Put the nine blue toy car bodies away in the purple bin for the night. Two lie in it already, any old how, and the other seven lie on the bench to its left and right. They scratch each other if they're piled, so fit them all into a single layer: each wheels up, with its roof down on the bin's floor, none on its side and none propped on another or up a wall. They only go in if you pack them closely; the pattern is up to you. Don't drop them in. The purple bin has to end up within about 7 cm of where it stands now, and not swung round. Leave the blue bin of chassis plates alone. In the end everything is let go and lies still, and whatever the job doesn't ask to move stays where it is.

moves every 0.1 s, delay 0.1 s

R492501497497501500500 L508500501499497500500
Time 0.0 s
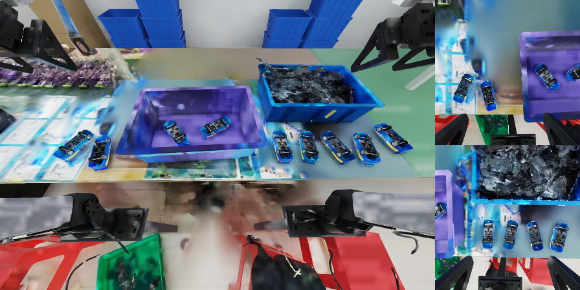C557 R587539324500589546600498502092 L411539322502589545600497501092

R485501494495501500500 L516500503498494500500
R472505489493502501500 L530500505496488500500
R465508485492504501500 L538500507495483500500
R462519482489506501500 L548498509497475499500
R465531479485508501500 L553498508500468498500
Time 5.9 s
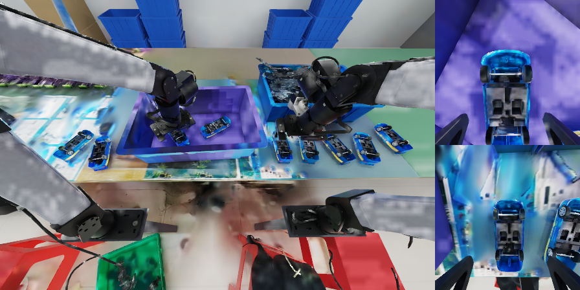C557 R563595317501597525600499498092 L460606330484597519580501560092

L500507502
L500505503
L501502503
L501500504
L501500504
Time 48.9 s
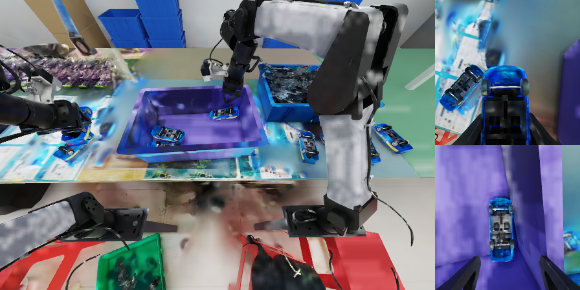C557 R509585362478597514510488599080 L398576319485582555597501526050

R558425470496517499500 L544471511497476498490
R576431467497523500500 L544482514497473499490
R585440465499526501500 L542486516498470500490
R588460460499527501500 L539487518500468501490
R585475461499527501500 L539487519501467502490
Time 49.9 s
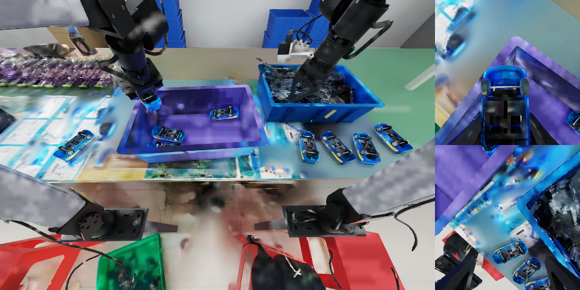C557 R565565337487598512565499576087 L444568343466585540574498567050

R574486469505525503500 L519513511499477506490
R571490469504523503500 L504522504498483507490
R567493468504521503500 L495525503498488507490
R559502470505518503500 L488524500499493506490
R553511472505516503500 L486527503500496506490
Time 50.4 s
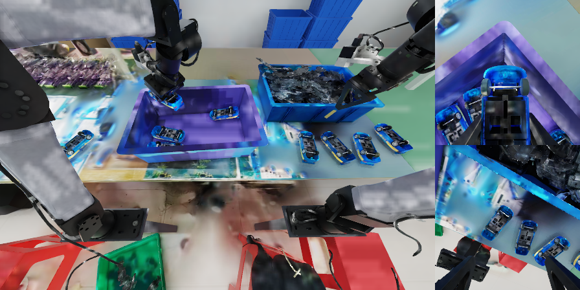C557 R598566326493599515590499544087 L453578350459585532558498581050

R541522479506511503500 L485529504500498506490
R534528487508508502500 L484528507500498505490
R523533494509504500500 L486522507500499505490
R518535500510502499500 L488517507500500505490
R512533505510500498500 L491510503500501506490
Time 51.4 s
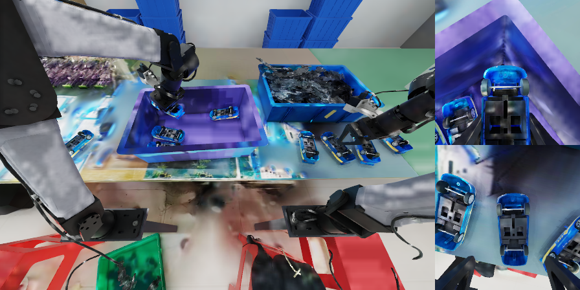C557 R615596315494598516597502524087 L450591353458585532555495584050

R503496507506498500500 L491499496497502507490
R501495504505498501500 L491499496496502507490
R500495503505498502500 L490499495496502507490
R499496502504498502500 L490499495496502507490
R499496502504498502500 L490499495496502507490
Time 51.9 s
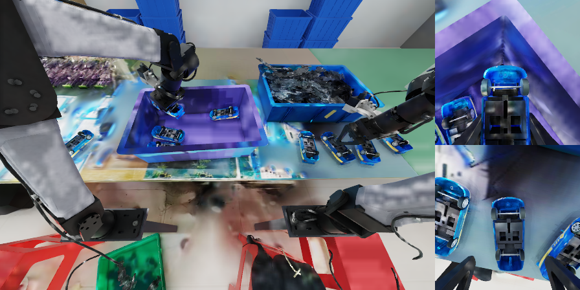C557 R616597316496598518597500524087 L450591353458585533555495583050

R498496501504498502500 L491499495496502507490
R498496501504498502500 L491499495496501507490
R498496501504498502500 L491499495496501507490
R499495501504498502500 L491499495496501507490
R499495501504498502500 L491499495497501507490
R498495501504498502500 L491498495497501507490
R498495501504498502500 L492498495497502506490
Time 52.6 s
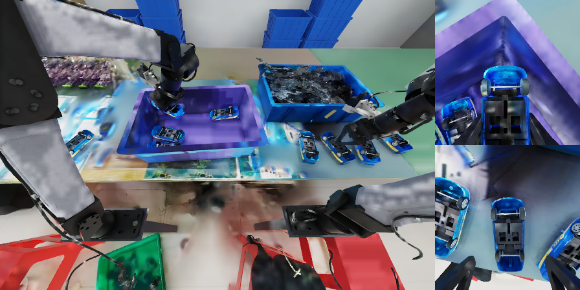C557 R616597316496598519597500524087 L450591353458585533555495583050

R499495501504498502500 L492499495496502506490
R499495501504498502500 L492499495496501506490
R499495501504498502500 L492499495496501506490
R499495501504498502500 L492499495497501506490
R499494501504498502500 L493498495497501505490
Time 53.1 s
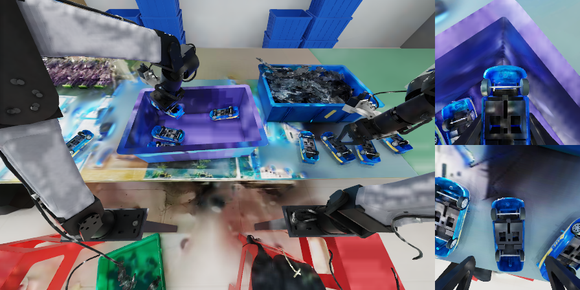C557 R616597316495598519597500525087 L449591353457584532555496583050

R498495501503499502500 L493497495497501505490
R498495502503499501500 L493498494497501505490
R498495502 L493498495497501505490
R499495501 L493498495497501505490
R499496501 L493498494497501505490
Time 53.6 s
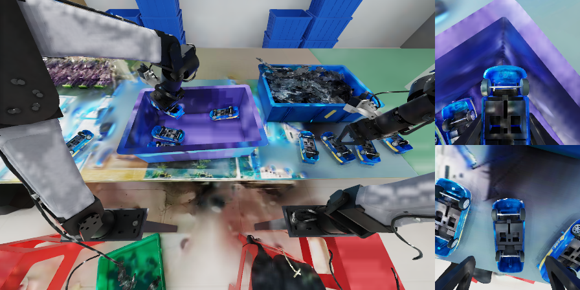C557 R616597316494598520597501525087 L449591353457584532555496583050

R499496501 L493497495497501505490
R501502503 L492503495496501504490
R502508505503498499500 L492509496495500503490
R503517505503498499500 L491517496494500501490
R502525505502498500500 L492525496492499500490
R502519505 L495521495493500500490
R503516505503499499500 L499522495494501500490
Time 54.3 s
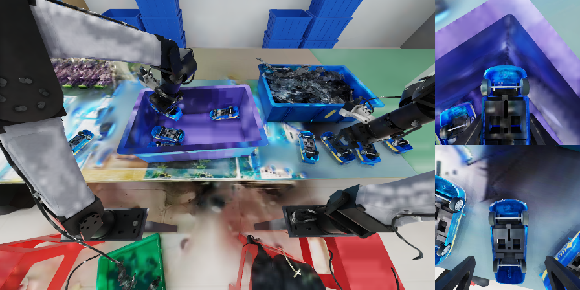C557 R616603316493598520597501526087 L447595354456585529553498585050

R504513506504499499500 L500521495496502500490
R502513504503499499500 L500520495496502500490
R501511503 L500519495496502500490
R501507502501499500500 L501517496496502500490
R500506501 L500515496496502501490
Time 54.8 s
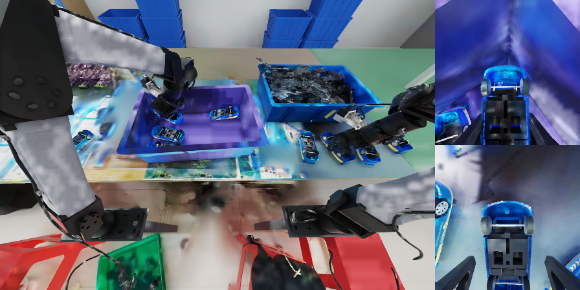C557 R616608317494598521596500527087 L447601353457586528553499585050

R500506500 L500515495496502501490
R499504500 L499512494496502501490
R500502501 L499511493496502501490
L499512493496502501490
L499512493495502501490
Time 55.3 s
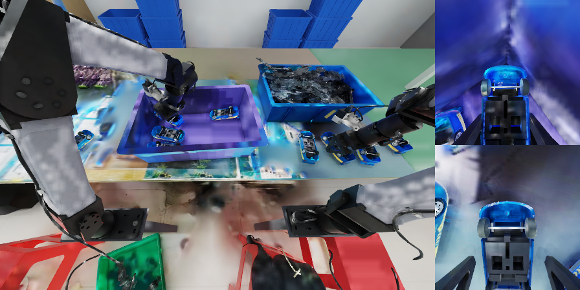C557 R616610317494598521596500527087 L447605354457586529553499585050

L499510493495502502490
L499507494495502501490
L499505494496501501490
L499504494496501501490
L499504494496501501490
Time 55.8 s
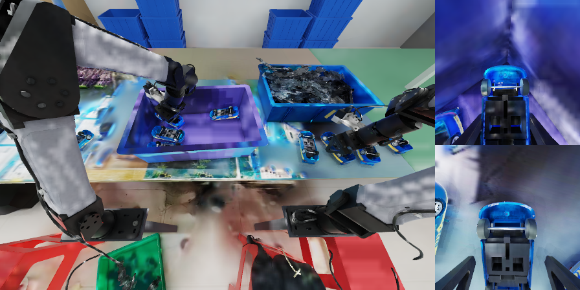C557 R616610317494597521596500527087 L447606354457586528553499585050

L499504494496502501490
L499504494496501501490
L499504493496501501490
L499504493496501501490
L499504493496501501490
L499504493496501501490
L498504493496501501490
L499504493496501501490
L499504493496501501490
L499504494496501501490
L499504494496501501490
L499504494496501501490
L499503494496501501490
L499503494496501501490
L499503494496501501490
L499502494496501501490
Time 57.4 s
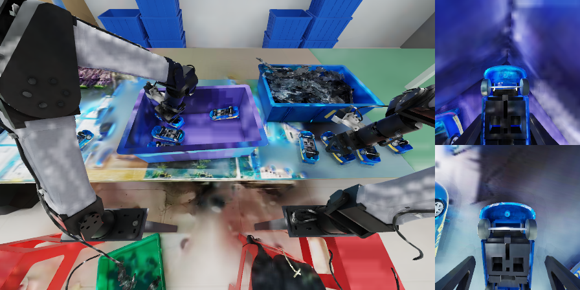C557 R616610317494597522596500527087 L447607353457586528553500585050

L498502494496501501490
L498502495497501502490
L498501495497501502490
L498501495497501502490
L498501495497501502490
L498501495497501502490
L498501495497501502490
L498501495497501502490
L498500495497501501490
L498500496
L499500497
L500500497
L500500497
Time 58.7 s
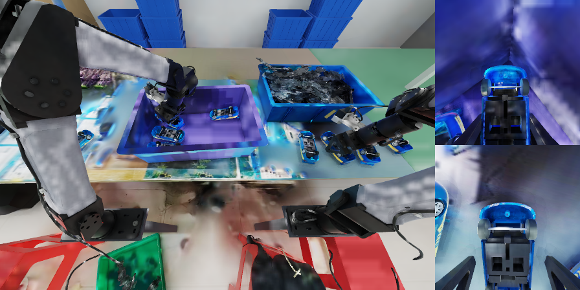C557 R616610317494597522596500527087 L447608353456586526554502584050

L500500498
L500500498
L500500498
L500500498
L500500498
L500500498
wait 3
R500500500500500501460 L500503499
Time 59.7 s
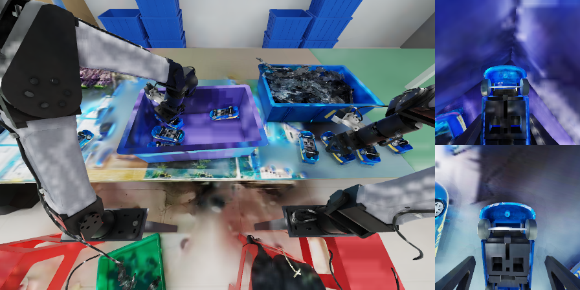C557 R616610317494597522596500527087 L446608352456586526554502584050

R500500500500500501460 L500507499
R500500500500500501468 L500507500
R500499501500500500487 L501506500
R500499501500500500487 L501505501501500500514
R500499501500500500487 L501505501501500500511
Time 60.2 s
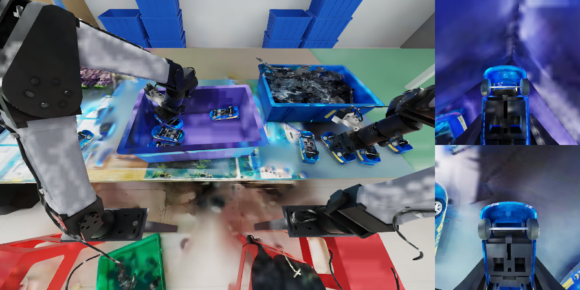C557 R616610317493597522596501527050 L446608352456586525554503584051

L501505501501500500508
L501504502
L501503502
L501503503
R500490501 L501493503
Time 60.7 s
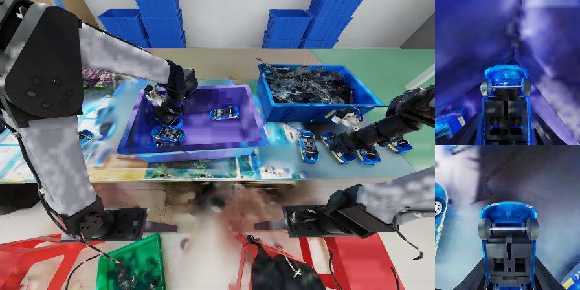C557 R616610317493597522596501527050 L446609351456586524554504584061

R500481501 L502484503
R500467500 L502479503
R498457498 L502474503
R495442496 L502469505
R493431494 L502466505503500498500
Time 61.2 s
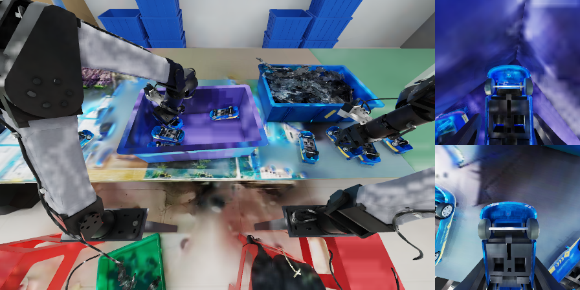C557 R618602319494597522596500527050 L446608351455586523554506584061

R484422493499498501490 L502458505504500498500
R475419491498496502490 L503451505504501498500
R454426493496492503490 L500437504505502498500
R437434495495488504490 L496428502505503497500
R420453497494484504490 L483420495504509497528
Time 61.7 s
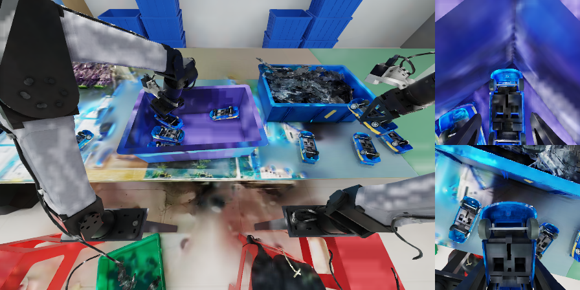C557 R615572323495596526594496533050 L446598352455586523555507583061

R415466497494483503490 L470416489503514498528
R413481498495483502490 L450427481502523498515
R417488501497483500490 L438441475501530498500
R421492504498484499490 L432465471500537499500
R424492508500484498490 L435477480502543497500
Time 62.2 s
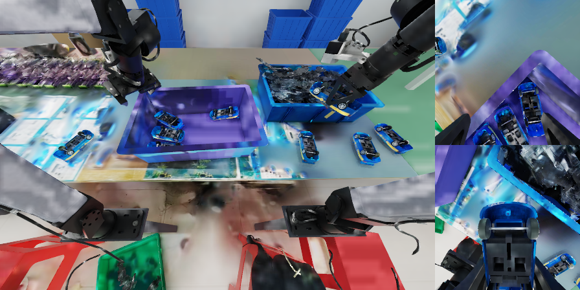C557 R579563328484597518579502561050 L428574343462588530570506571088

R426495513500485497490 L440485487505547496500
R428500515499485496490 L443486492507550496500
R428501517500485496490 L445484495509553497500
R428500518501484496490 L447482496511555497500
R428498518502484497490 L447484495512556498500
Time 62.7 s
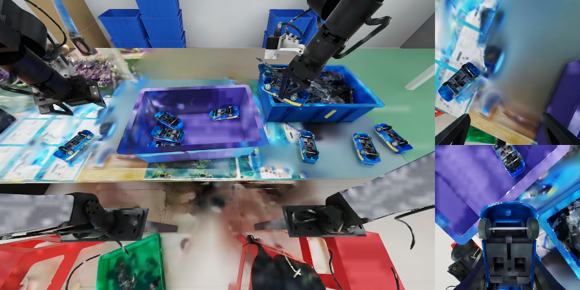C557 R545562334479597512558502582050 L396574329483593534593504537088

R428499517501483497490 L448485494513557499500
R430504515500483496490 L453494496512555499500
R433509513500482496490 L458503496511551500500
R451527507499485495490 L471516498511543500500
R468541502499488495490 L479525499511536500500
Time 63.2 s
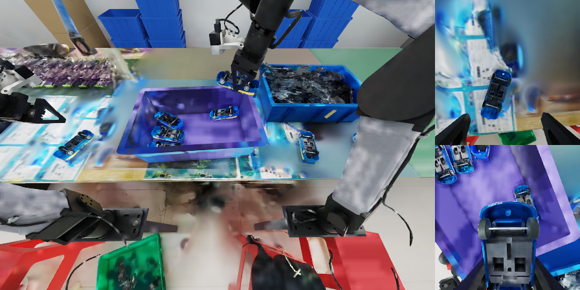C557 R513563344475596509536500593050 L370579321508592538599497487088

R490548498499492496490 L488527503511526501500
R498551502502495497490 L492528507511518501500
R501549504504497499490 L496523510511511502500
R501538508507498502490 L495520512510507502500
R500522511510498504490 L494509513510504503500
